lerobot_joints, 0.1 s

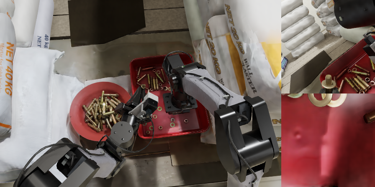R joints 14 118 83 -55 1 11, 368 -169 118, -1 -1 -100, 4 -100 1, 11. L joints -45 119 45 74 -24 30, 402 -44 232, 93 -37 0, -32 -80 -51, 9. Camera 52 -21 934, 44 -3 -90, -10 -99 -2
{"right_j1.pos": 14.0, "right_j2.pos": 118.2, "right_j3.pos": 83.4, "right_j4.pos": -54.9, "right_j5.pos": 1.3, "right_j6.pos": 11.4, "right_grip.pos": 12, "left_j1.pos": -44.9, "left_j2.pos": 119.1, "left_j3.pos": 44.5, "left_j4.pos": 74.3, "left_j5.pos": -23.9, "left_j6.pos": 29.6, "left_grip.pos": 10}

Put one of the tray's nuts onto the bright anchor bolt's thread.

{"right_j1.pos": 13.9, "right_j2.pos": 115.1, "right_j3.pos": 88.0, "right_j4.pos": -61.7, "right_j5.pos": 0.0, "right_j6.pos": 8.2, "right_grip.pos": 0, "left_j1.pos": -44.9, "left_j2.pos": 119.1, "left_j3.pos": 44.5, "left_j4.pos": 74.3, "left_j5.pos": -23.9, "left_j6.pos": 29.6, "left_grip.pos": 0}
